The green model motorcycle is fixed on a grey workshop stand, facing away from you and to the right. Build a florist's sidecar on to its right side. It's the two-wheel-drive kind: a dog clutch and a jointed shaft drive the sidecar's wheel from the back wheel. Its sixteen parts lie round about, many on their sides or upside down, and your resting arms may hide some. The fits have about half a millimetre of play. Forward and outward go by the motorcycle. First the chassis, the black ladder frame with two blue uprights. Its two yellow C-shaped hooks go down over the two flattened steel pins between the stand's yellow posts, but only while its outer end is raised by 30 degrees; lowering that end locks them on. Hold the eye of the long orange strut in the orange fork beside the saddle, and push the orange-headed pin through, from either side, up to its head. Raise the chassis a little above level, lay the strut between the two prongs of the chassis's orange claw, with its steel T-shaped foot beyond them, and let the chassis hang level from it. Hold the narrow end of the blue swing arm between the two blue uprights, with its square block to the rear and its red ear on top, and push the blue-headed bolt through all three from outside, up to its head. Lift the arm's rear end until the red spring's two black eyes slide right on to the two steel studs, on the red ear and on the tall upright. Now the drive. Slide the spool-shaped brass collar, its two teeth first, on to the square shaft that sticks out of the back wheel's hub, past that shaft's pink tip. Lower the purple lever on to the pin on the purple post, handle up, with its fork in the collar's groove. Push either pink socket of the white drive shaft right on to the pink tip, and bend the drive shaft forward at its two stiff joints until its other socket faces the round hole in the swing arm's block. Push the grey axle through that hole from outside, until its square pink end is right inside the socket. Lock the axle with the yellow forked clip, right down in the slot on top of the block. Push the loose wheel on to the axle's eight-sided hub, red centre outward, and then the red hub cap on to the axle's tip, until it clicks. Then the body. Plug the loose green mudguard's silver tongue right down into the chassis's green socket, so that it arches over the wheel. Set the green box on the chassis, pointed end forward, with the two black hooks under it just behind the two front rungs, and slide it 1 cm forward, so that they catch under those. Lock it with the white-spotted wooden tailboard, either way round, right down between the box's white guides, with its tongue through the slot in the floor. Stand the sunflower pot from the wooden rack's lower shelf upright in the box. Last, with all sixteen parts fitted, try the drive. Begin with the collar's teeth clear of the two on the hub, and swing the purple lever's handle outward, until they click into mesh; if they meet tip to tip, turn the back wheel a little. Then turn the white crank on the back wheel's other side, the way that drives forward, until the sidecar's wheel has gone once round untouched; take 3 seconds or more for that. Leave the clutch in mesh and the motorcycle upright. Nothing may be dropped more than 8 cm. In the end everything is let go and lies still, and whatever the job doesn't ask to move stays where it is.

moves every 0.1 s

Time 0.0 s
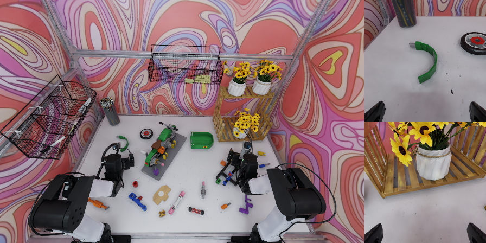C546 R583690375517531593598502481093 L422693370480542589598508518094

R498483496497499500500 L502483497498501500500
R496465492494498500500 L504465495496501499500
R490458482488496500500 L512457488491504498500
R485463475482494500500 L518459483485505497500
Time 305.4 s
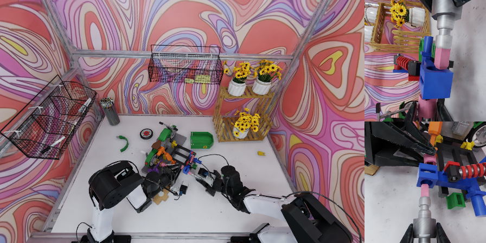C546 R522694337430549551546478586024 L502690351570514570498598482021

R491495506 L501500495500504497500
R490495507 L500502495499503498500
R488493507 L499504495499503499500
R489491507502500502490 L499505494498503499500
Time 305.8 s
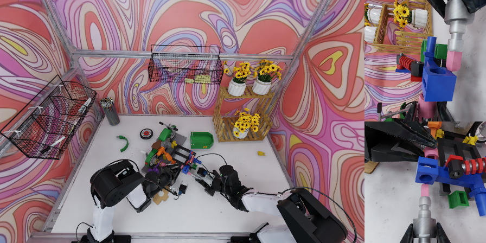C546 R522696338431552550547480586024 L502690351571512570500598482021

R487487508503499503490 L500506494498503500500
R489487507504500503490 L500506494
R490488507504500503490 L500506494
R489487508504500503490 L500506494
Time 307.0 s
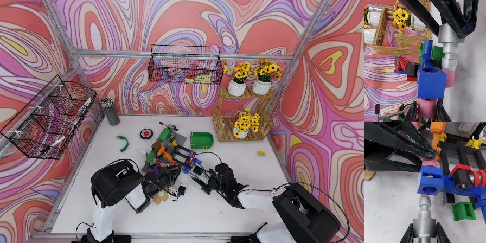C546 R518696340431552550546480586024 L502690350573513568500598481021

R495488505504499503490 L500502500
R496490504503499503490 L500502500
R497493502502500502490 L500502500
R497494502502500502490 L500502500
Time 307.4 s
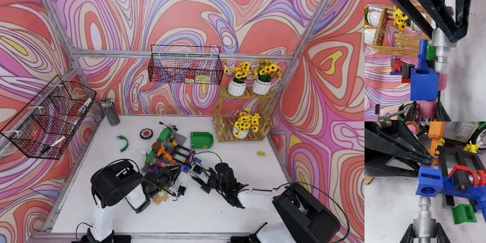C546 R517695340430550550547479586024 L502690350573513568501598481021

R498495502 L499502500
R499497500 L499502500
hold
hold
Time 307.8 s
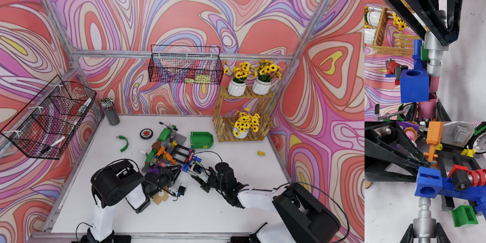C546 R517693341429548551547478586024 L502691350573513567500598481021

hold
R501501499500500500490
R501502500501500500490
R502504500
R502506499
R504510498
R505514497
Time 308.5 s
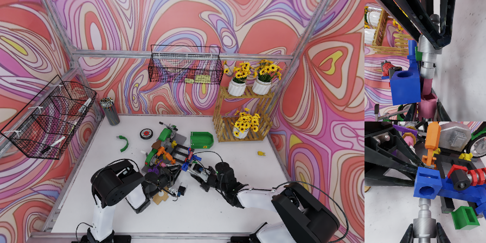C546 R516692342428546552547477585024 L502691349573513567500598481021

R507516496
R508518495
R509519494
R509519494
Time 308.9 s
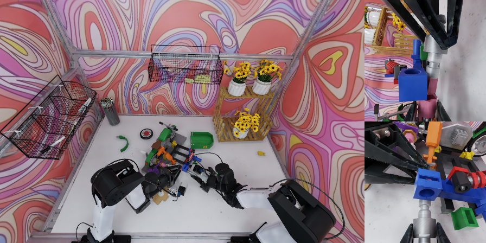C546 R516694342428546552547477585024 L502691349573513567500598481021

R509520493498499498490
R509520492497499498490
R513519489497499497490
R518517486497498497490
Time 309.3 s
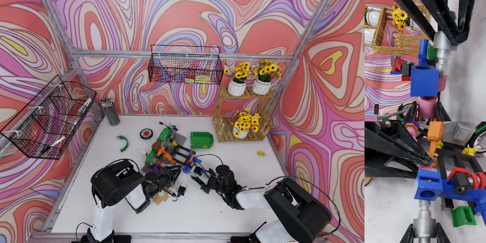C546 R517696341428546552547478585024 L502691349573513567500598481021

R522517484496499496490
R524515483496499496490
R522511484496499496490
R521511484495500495490
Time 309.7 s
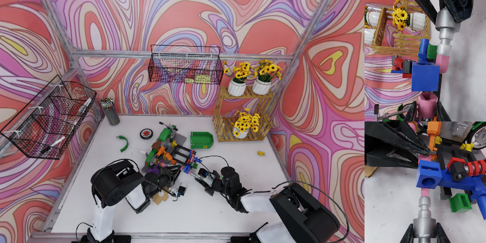C546 R522696339428545552547478585024 L502691349573513567500598481021

R518507485495500495490
R516505485495500495490
R512505488495500495490
R510511489493500494490
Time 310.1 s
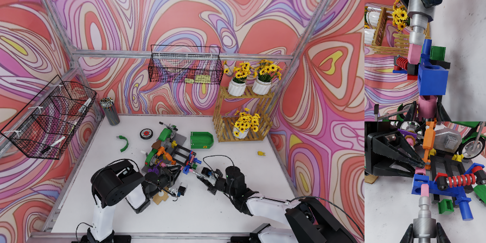C546 R523689338426541554548475584024 L502691349573513567500598481021

R508518492492500494490
R505518495493501494490
R504518496493501494490
R504519496493501494490
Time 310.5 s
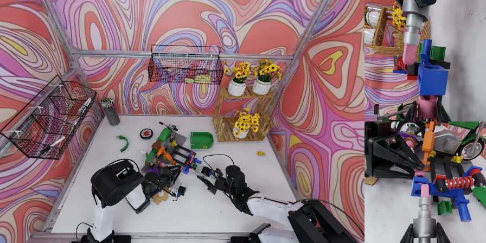C546 R523688338426541554548474584024 L502691349573513567500598481021

R503522496493501494490
R503524495492501493490
R505524495492501493490
R506520496493502494490
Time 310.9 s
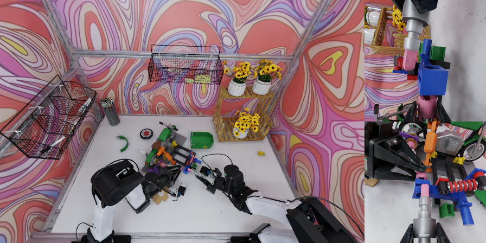C546 R522688338426541553547475585024 L502691349573513567500598481021

R507521495493502494490
R508523494492502494490
R508523494492502494490
R507522494493501494490
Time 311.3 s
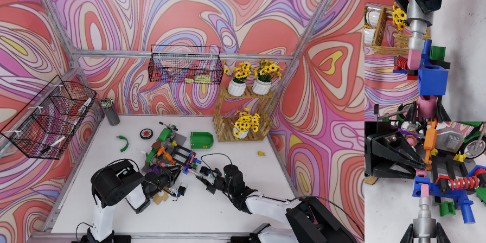C546 R522689338427543553547475585024 L502691349573513567500598481021

R506517495494501495490
R506515495495501496490
R506515495495501496490
R505515494495500496490
R505515494495500496490
R505514495495500497490
R505514495495500497490
R504512495496500497490
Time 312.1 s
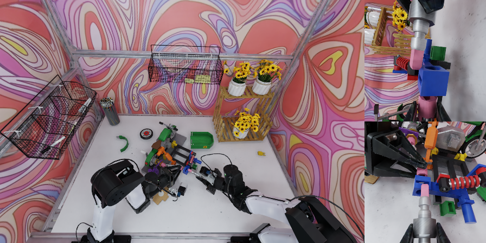C546 R522689338427543552546476585024 L502691349573513567500598481021

R504512495496500497490
R504512495496500497490
R504512495496501497490
R503511495496501497490
R503512495496501497490
R504512496496501497490
R504511496496501497490
R504511496496501497490
R504511496496501497490
R504511496496501497490
R508508494497501498490
R512505492498500499490
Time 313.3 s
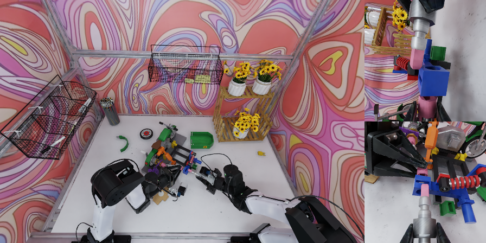C546 R523691337427545552546476585024 L502691349573513567500598481021

R511508492497501498490
R505503496498501500490
R492473512510500507490
R486464520514500510490
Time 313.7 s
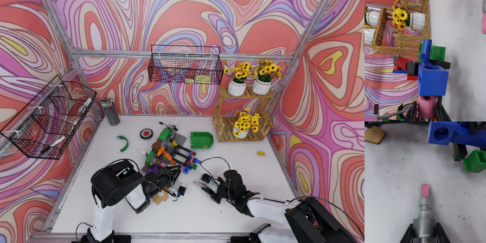C546 R530704330435562544547487587024 L502691349573513567500598481021

R484463520515499511490
R483463520515499511490
R482460521516499512490
R482457521517499512490
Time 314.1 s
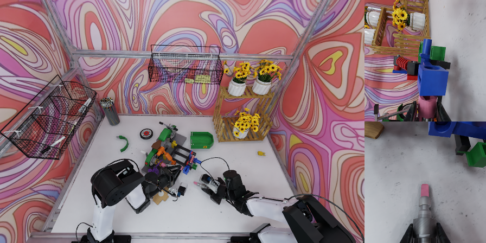C546 R530706330436564544547487587024 L502691349573513567500598481021

R481456521517498512490
R481456521517498513490
R481456521517498513490
R481456521517498513490
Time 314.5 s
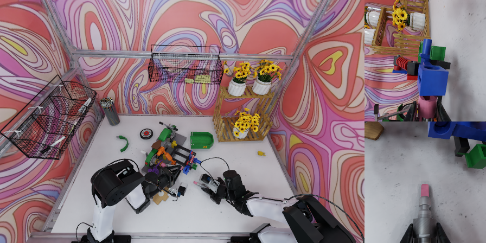C546 R530705330436562544547487587024 L502691349573513567500598481021

R482458520516498512490
R485463519514499510490
R489471516512499508490
R493479512509500506490
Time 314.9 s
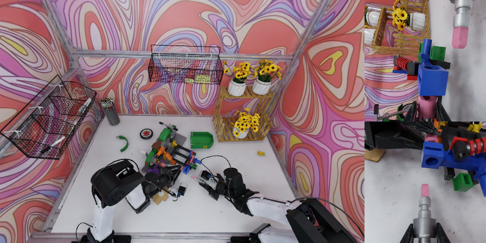C546 R526698334431554548547483586024 L502691349573513567500598481021

R496487508507500504490
R498491506505500502490
R499495504503500501490
R500498502
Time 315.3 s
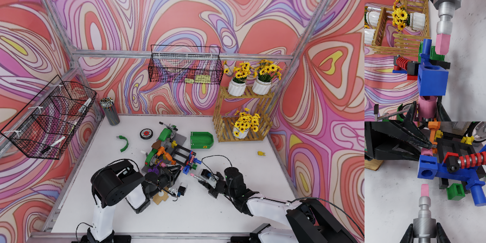C546 R525695335429550551547480586024 L502691349573513567500598481021

hold
hold
hold
R500499501
R498498501500499500490
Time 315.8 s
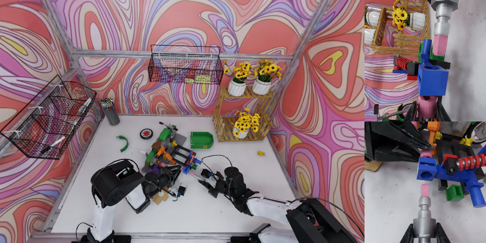C546 R525694336429549551548480586024 L502691349573513567500598481021

R498497502500499501490
R498497502
R498499502500500500490
R497500502
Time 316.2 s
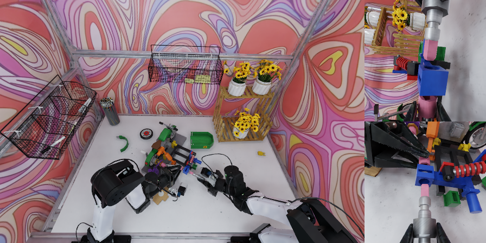C546 R524692337428548551547479586024 L502691349573513567500598481021

R497503501
R497504501
R497505500
R499504501
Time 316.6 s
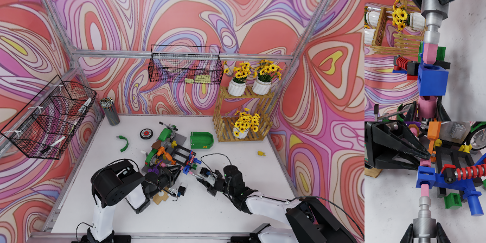C546 R523692337428547550546479586024 L502691349573513567500598481021

R500504501
R500503501
R500504501
R500503501
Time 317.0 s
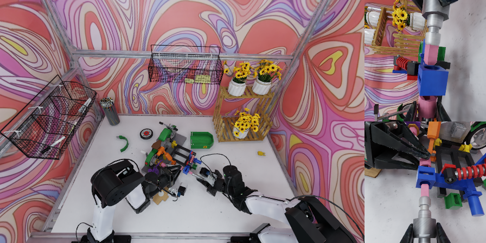C546 R523693337428548551547479586024 L502691349573513567500598481021

R501502501
hold
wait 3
R499501500
R499500501
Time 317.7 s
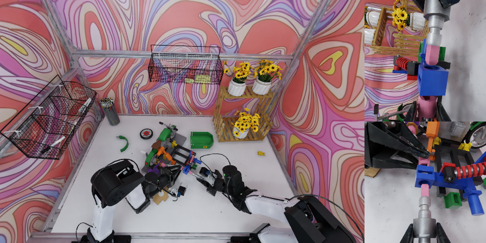C546 R523693337429548551547479586024 L502691349573513567500598481021

R498500501
R497500501
R497501500
R497502500
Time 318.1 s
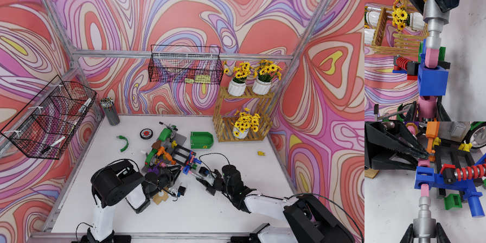C546 R523693338429548551547479586024 L502691349573513567500598481021

R496501501
R495500503
R494499503
R494498503
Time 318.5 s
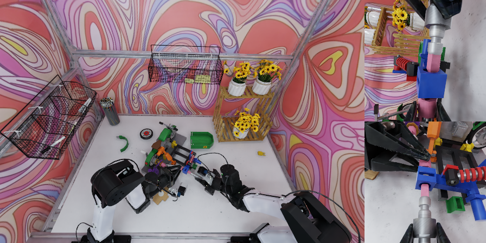C546 R521693338429549551547480586024 L502691349573513567500598481021

R496499502
R498500501
hold
hold
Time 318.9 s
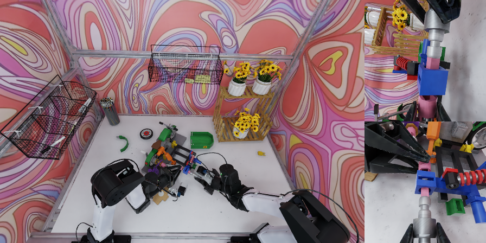C546 R521693338429549551547480586024 L502691349573513567500598481021

hold
R498500501
R496500502
R495500503
R495499503
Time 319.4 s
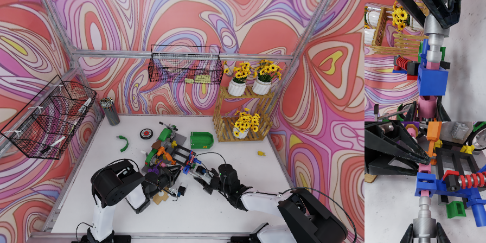C546 R519693339429549551547479586024 L502691349573513567500598481021

R495499503
R495500503
R495500504
R495500504
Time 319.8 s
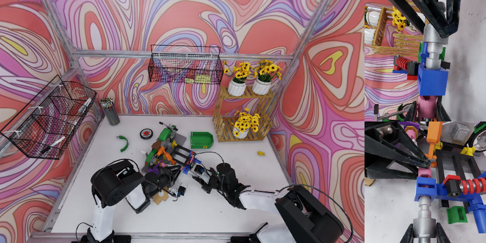C546 R518693340429549551547479586024 L502691349573513567500598481021

R495499503
R495500503
R496501503
R496501502
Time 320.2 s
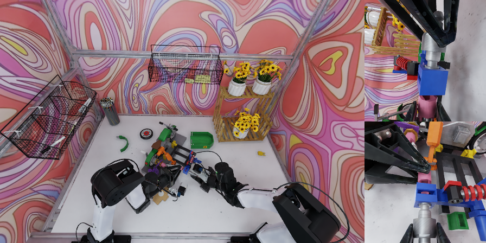C546 R516693341429548551547479586024 L502691349573513567500598481021

R497501502
R497500502
R497500502
R497501501
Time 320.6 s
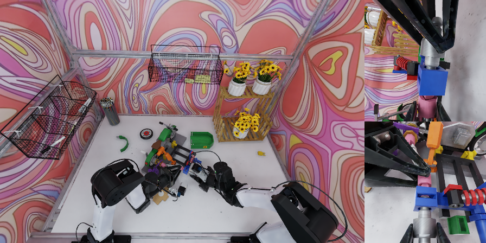C546 R515693341429548551547479586024 L502691349573513567500598481021

R498501501
R498501501499499500490
R498501501
hold
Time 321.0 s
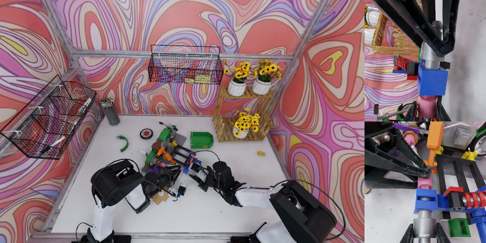C546 R514693342429548551547479586024 L502691349573513567500598481021

hold
hold
hold
L500500500500499500514
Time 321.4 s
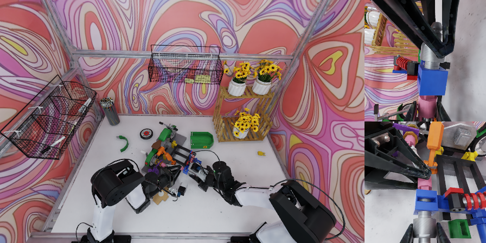C546 R514693342428548550547480586024 L502691349573513567500598481021

L500500500500500500511
L500500501500500500507
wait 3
L497496496501500499500
L493493492502500498500
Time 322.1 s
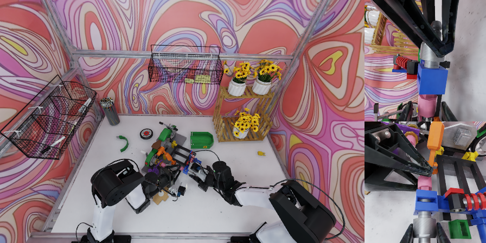C546 R514693342428548550547480586024 L502691350572513568500598481031

L488494487
L487490487503500498500
L488488488503500498500
L490483491504500496500
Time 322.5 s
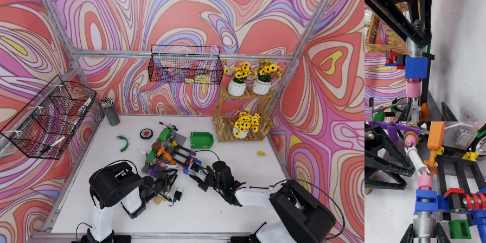C546 R514693342428548550546480586024 L497694344572519567497597477031

L492482494505500496500
L493483495505500496500
L495484497505500496500
R499500500 L497484500505500496500
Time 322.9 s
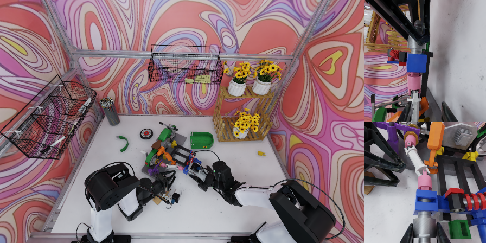C546 R514693342428548550546480586024 L495694342572519567496597476031

R498500501501500500490 L499484502506500495500
R497500502 L499484502506500495500
R496500503 L499484502506500495500
R496500503 L499484502506500495500
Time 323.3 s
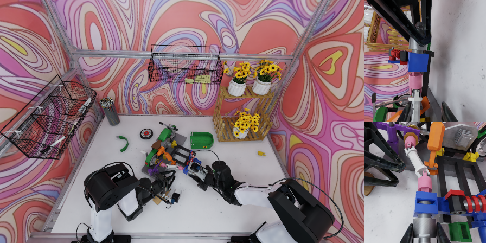C546 R513693342428548550546480587024 L495693343571518568497597477031

R496499503 L500486501505500496500
R497499502 L500489500504500496500
R498499501 L501492500504501497500
L501493500503501497500
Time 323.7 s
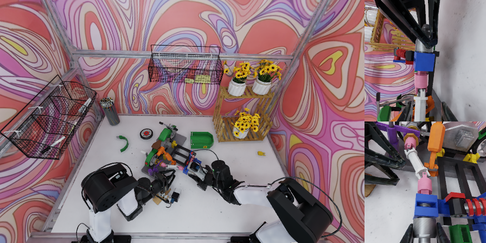C546 R513693343428548549546480587024 L495692343572517568498598478031

L501493500503500497500
L501493500504500497500
L501493501504500497500
L500493501503500497500
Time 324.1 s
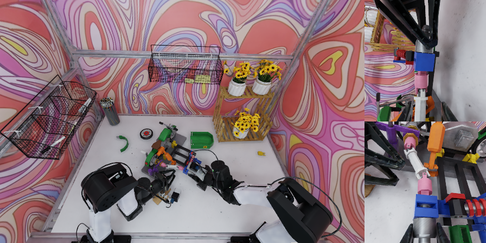C546 R513693343428548550546479586024 L495692343572517567498598478031

L501494500503500497500
L501494500503500497500
L500494500503500497500
L500494501503500497500
L501493501503500497500
L501494500503500497500
R500500500501499500515 L501493501502500498500
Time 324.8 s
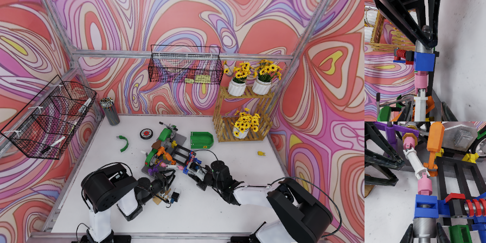C546 R513693343429548551547479586024 L495692343572517567498598478031

R500500500501499500515 L501493501502500498500
R500500500501499500514 L501493501502500498500
L501494501
R501503499 L501495501
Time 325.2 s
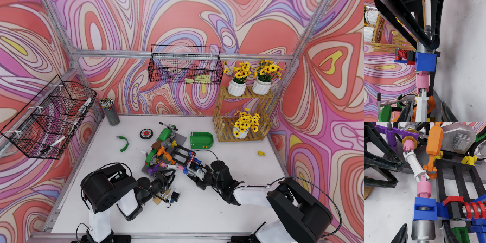C546 R512692343428547551547479586038 L495691343572516567498598478031

R501503499 L501494501
R501502499 L501494501
R501502500 L501495501
R502501500 L501496501
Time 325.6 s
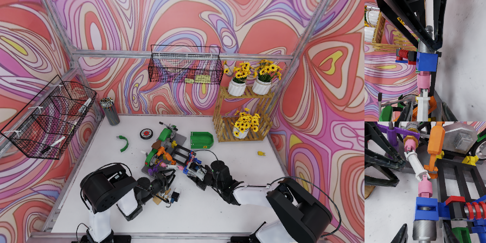C546 R512693343428547550546479586038 L495691343572516567498598479031

R502501500 L501496501
R502501500 L501496501
R502501500 L501496501
L501496501
L501496501
L501496501
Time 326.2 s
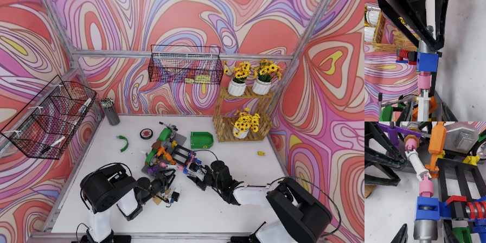C546 R512693343428548550546478586038 L495690343572516568498598479031

L500497500
L500497500
L500497500
L500497500
L500497500
L500497500
R505499496499500500500 L500497500
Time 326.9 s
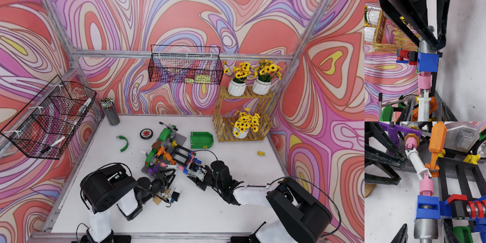C546 R512693343428548550546479586038 L495690343572516568499598479031

R509498491498500499500 L500497500
R519492484 L500497500
R527489478 L500497500
R533487487497499496508 L500497500
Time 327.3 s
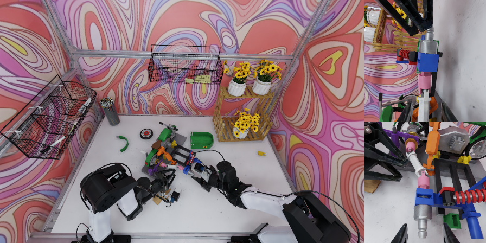C546 R518687340428546552547478585039 L495690343572516567499598479031

R534488497495499492508 L500497500
R537497505492498487500 L500497500
R537501508490496484500 L500497500
R535504506489495483500 L500497500
